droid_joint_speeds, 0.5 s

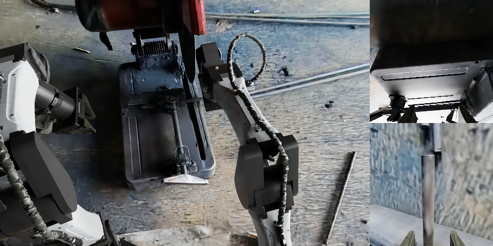R joints 35 144 132 -53 12 92, 501 99 79, 46 7 -89, -76 -48 -43, 35. L joints 44 90 79 -81 23 -75, 238 348 180, 26 -29 -92, 86 50 8, 40. Camera -3 3 742, 49 19 -85, 36 -93 0

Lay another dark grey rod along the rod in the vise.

[-0.16, -0.14, -0.08, -0.19, -0.23, -0.79, 0.57, 0.00, 0.00, 0.00, 0.00, 0.00, 0.00, 0.57]
